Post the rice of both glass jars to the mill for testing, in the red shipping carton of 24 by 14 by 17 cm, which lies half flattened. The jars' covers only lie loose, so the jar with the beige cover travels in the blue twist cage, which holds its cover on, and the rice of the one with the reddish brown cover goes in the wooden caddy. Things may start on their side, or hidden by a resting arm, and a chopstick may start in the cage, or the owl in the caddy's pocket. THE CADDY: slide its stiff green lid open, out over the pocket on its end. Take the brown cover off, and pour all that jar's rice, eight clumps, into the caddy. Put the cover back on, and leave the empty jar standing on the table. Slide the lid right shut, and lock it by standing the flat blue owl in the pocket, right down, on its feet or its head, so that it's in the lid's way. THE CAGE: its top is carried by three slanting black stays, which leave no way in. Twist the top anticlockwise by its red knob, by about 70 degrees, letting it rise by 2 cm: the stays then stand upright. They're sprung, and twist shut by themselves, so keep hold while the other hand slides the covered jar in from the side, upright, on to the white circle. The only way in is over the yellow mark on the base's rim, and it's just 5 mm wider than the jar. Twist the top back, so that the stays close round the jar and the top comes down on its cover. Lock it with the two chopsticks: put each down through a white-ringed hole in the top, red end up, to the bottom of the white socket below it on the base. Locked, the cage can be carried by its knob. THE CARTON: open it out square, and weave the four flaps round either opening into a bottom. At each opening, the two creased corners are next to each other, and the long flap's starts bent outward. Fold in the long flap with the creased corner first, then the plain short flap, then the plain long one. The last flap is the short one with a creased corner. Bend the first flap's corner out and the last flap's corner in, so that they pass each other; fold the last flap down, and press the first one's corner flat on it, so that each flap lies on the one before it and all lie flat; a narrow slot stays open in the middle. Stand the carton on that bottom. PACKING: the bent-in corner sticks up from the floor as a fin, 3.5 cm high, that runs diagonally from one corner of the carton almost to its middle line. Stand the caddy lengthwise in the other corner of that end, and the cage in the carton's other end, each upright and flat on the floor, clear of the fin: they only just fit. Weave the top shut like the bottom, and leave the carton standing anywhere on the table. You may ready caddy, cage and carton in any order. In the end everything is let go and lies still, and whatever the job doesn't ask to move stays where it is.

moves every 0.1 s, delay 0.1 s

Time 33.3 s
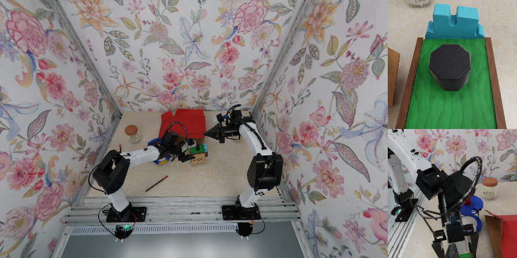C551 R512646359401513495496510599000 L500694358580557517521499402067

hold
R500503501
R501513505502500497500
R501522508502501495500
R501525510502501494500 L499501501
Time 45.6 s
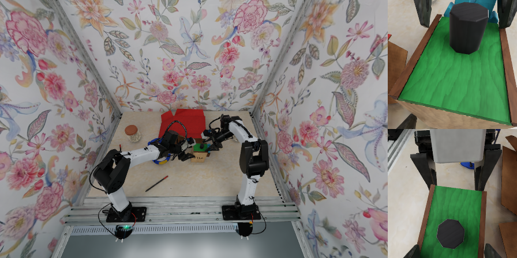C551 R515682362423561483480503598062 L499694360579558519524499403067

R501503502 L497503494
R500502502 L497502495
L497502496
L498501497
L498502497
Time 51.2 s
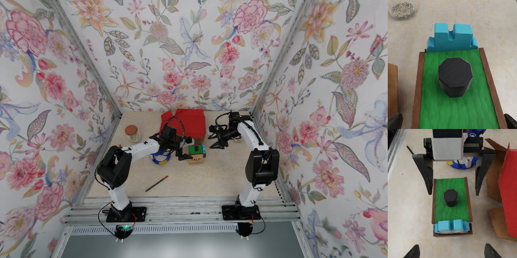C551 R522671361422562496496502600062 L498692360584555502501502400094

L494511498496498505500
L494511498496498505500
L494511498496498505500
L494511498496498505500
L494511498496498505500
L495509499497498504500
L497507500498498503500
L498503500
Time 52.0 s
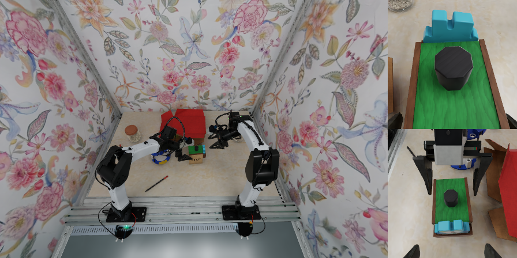C551 R522671361422562496496502600062 L497694359582557501502499400094

L499502500
hold
hold
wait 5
R496507500500499500500
R492513499500498500500
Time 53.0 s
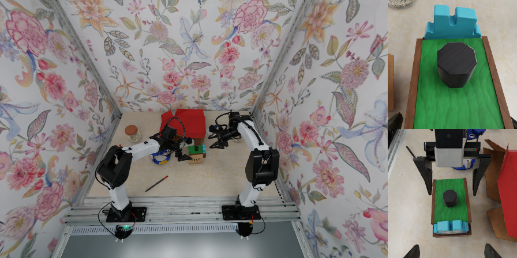C551 R522671362422562496496501600062 L497694360581558502503499400094

R489519498500497500500
R486524495498497500500
R486524495498497500500
R488523497
R491521498 L502501499500499500500
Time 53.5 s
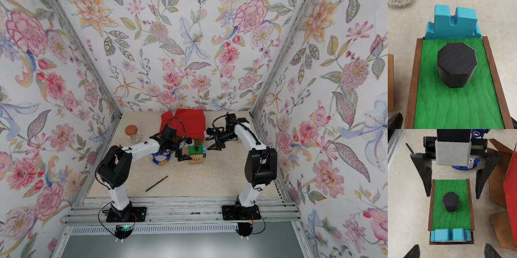C551 R518676361422562495492499600062 L497694360581558502503499400094

R492520498 L505501498500497500500
R493518498 L508501498500496500494
R493518498 L510498500501496499494
R495514498 L511494500503497498488
R497512497497500499500 L508493501503499498488
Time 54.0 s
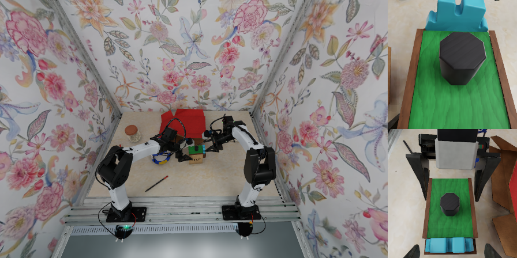C551 R515680361421562495492498600062 L497696359580560504508496400087

R498510497497500499500 L506493501503499498488
R498509496497500499500 L505492502503500498488
R499510496496500499500 L505492501504500498488
R499510495496500499500 L505492501504501498488
R499510495496499499500 L505492501504501498488
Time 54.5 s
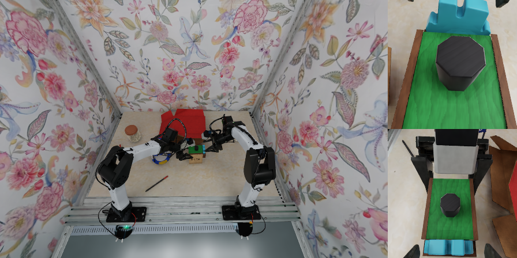C551 R515680361421562495492498600062 L498697359580560505509496401067

R499510495496499499500 L505492501504501498494
R499510495496499499500 L505492501504501498494
R499509496497499499500 L505492501504501498494
R499509496497499499500 L505492501504501498504
R499508496 L504493501503501498500
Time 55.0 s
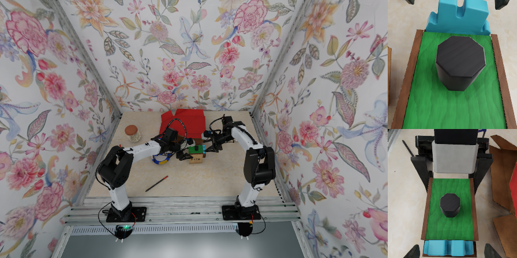C551 R515681361421562495492499600062 L498697359580560505509496401067

R499507496 L503493501503501498500
R499507496 L502493501502501498500
R500507496 L502493501
R500506497 L502493501
R501503499 L502493500
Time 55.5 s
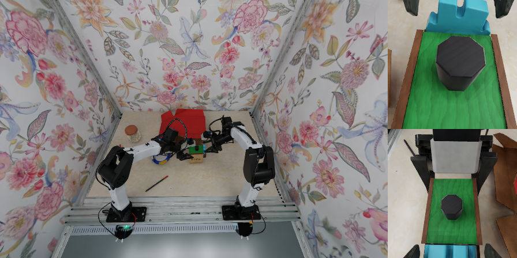C551 R515682361422562493492500600062 L498697359580560506509497400067

L502493500
L502493501
L502493501
L502493501
L502493500
L502493500
R501501499500500499495 L502493501
R501500499500500499495 L502493501
R501501499500500500495 L502493501
R501500499500500500495 L502493501
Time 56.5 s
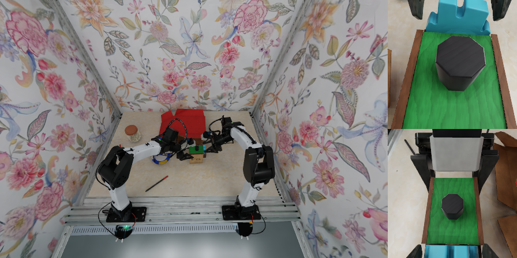C551 R515683360422562493492501600057 L498697359580560506509497400067

R501501500500500499495 L502493501
R501501500500500499495 L502493501
R501500500500500500495 L502494500
R501500500500501500495 L502494500
R500500500500500500495 L501494500
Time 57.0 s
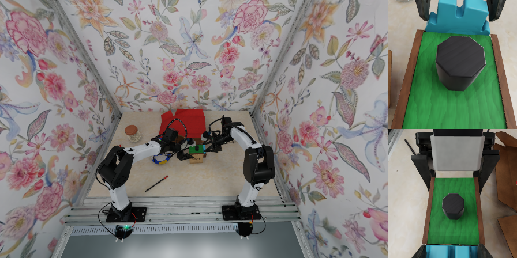C551 R515683360422562493491501600049 L498697360580560506509497400067

R501500500500501500495 L501494500
R501500500500501500495 L501494500
R501496500500500500509 L501494500
R501492500 L501494500
R500488500 L501494500
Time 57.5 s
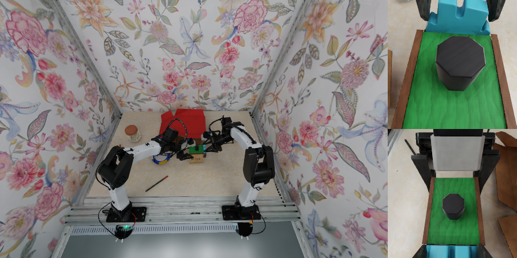C551 R515683360422562492491501600049 L498696360580560506509498400067

R500484501 L501495500
R500482501 L501496500
R500482501
R500477501
R500472501 L500502499
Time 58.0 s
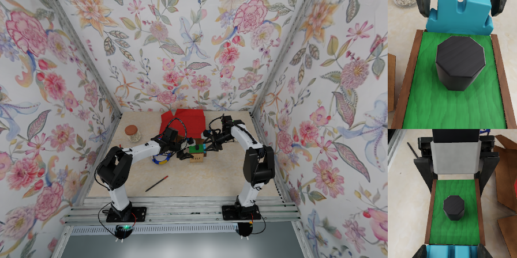C551 R515679360422562492491503600049 L499695360581559507509499400067

R500468501 L500502499
R500468499 L500502500
R500476499 L500503499
R501486498 L500503499
R501492497 L500503499
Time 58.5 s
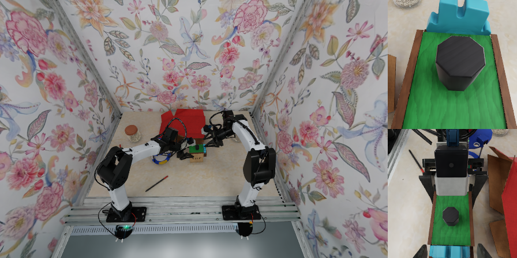C551 R515670361422562493491501600048 L499694360581558507509500400067

R500494499 L500503499
R500494500 L500503499
R500494501 L500502499
R500494501 L500503499
R500494501 L500502499
R500494501 L500503499
R500494501 L500502499
R500494501 L500502499
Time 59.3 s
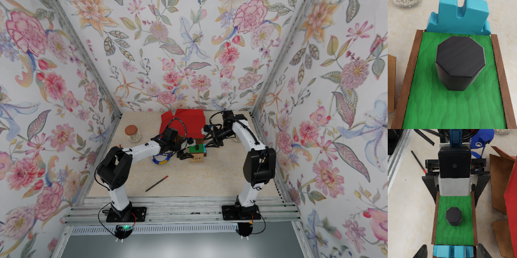C551 R515670360422562492491502600048 L499694360581558507509500400067

R500495500 L500503499
R500497500 L500503499
R500497500 L500502499
R500497500 L500502499
R500497500 L500502499
R500498500 L500502499
R500498500 L500503499
R500498499 L500503499
R500498500 L500503499
L500503499
R500498500 L500502499
R500498500 L500502499
R501505499501501500507 L500502500
R502512498 L500502500
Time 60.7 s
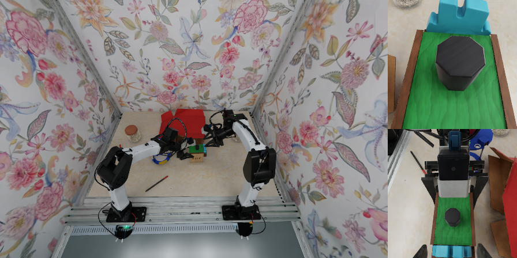C551 R515669361422562492491502600047 L499694360581558507509499400067

R503519498501502500514 L500503500
R504521498 L499503500
R502518500 L500503500
R501516501503502500500 L500503500
R500513502503502500500 L500503500
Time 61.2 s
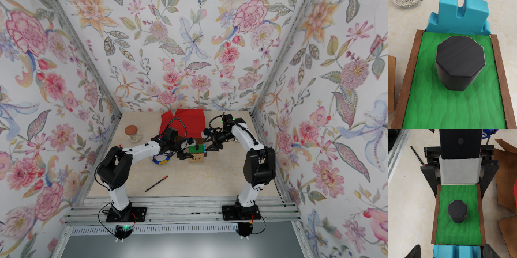C551 R515677359422562491491503600060 L499694360581558507509499400067

R499513502 L500503500
R500508502 L500503500
R500504501 L500502500
L500503500
L500502500
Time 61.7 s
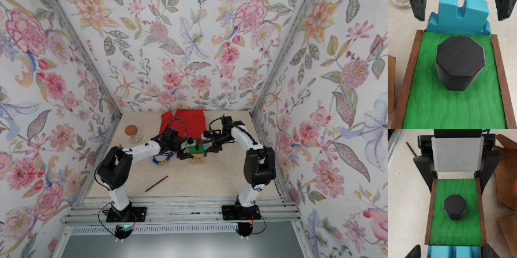C551 R515680360422562493492502600060 L499694360581558507509499400067

R502501499501501500495 L500502500
R502501499500501500495 L500502500
R501500499500501500494 L500502500
R500500499500501500494 L500502500
R500500499500501500494 L500502500
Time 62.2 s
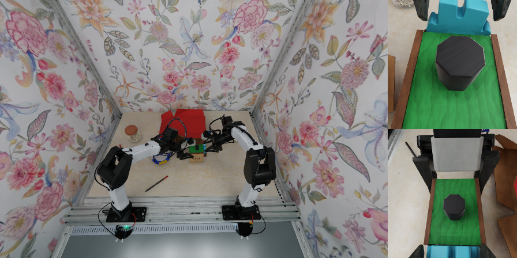C551 R515680360422562493493501600053 L499694360581558507509499400067

R501500499500501500494 L500502500
R501500499500500500494
R501501498500500500494 L500502500
R500500498500500500495
R500501498500500500495
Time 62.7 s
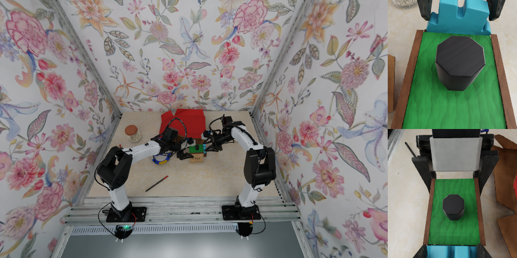C551 R515680360422562494493501600048 L499694360581558506509499400067

R501500498500500500507
R501500499
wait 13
R500496499
R500490499
R500486500
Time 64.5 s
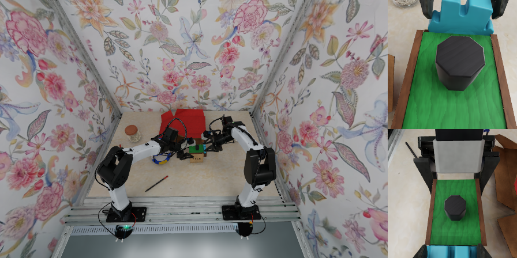C551 R515680359422562493493502600048 L499695360581558506508499400067

R500482501
R500477502
R499474502
R499469501
R500467500
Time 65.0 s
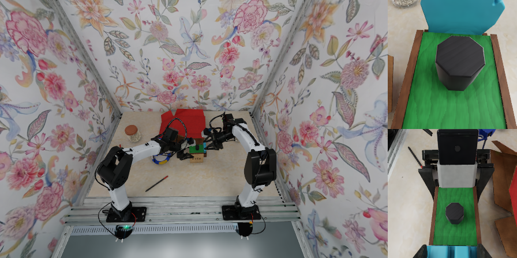C551 R515674360422562493493502600048 L499695359581558506508499400067

R500475500
R500486499
R500495498
R500497500
R500497501
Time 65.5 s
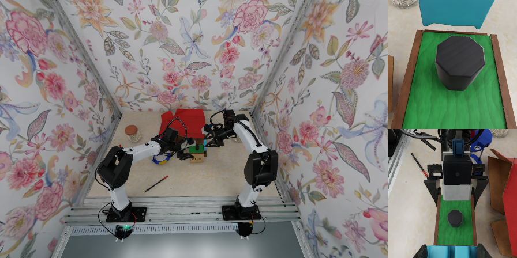C551 R515667359422562493493502600048 L499695359581558506508499400067

R500497502
R500497502
R500497502
R499496502
R499496502
R499497503
R500496503
R500496503
R505493503
R510490503
R520488504499503498500
R527488504496506495500
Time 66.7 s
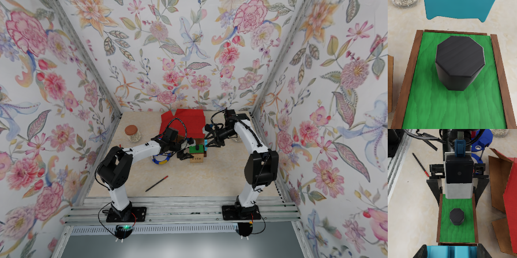C551 R517666359422562494493502600048 L499695359581558506508499400067

R529497500489512490500 L500503500
R528507497483516485500 L500506500
R526520493477521480500 L499508500
R526524492475525476500 L499510500
R526530491474527473500 L499510500
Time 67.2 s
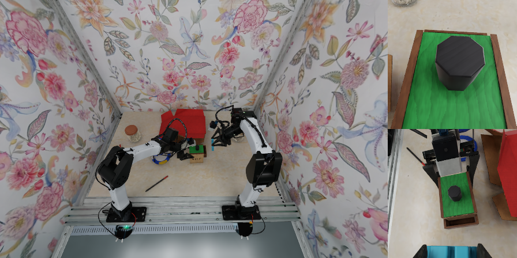C551 R526666359429571496511516598048 L499696359581559506508498400067

R525535489473528471500 L500511500
R525540488474529470500 L500509500
R524542487475529468500 L500509500
R524542488478529467500 L499509499500499501522
R525541491481529465500 L498509499500499501522
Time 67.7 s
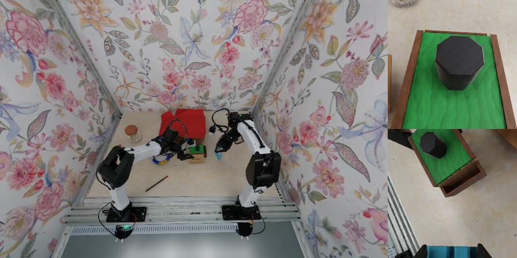C551 R533678353454588489548536580048 L499696360582558506508499400070

R525542492483530464500 L497510498499499501514
R525544494485531463500 L497510498
R524546496488531463500 L497510497
R523548498490531464500 L497510497498500502500
R520547501494528469500 L496508497498500502500
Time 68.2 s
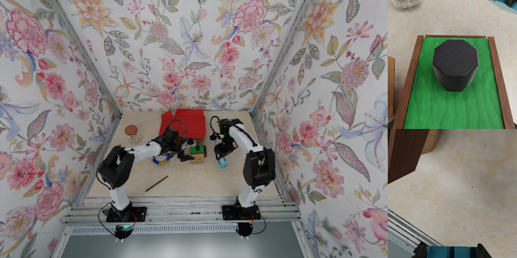C551 R539692347486597478583523551047 L500696360582556507508501400087

R517545504497524473500 L495505497497500503500
R513542506500516481500 L496503496497500502500
R509539508502510487500 L496500496497500502500
R507534509502505491500 L496497496
R505529511502503493500 L496494496
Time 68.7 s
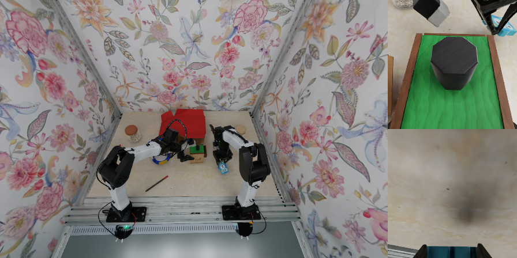C551 R543706345502597474595506530047 L500697360582557507508500400087

R504525511502501494500 L497493497
R504523508501500495500 L497493497
R504522507501500495500 L497494497
R504522506500500495500 L497494497
R504522505500500495500 L497494497
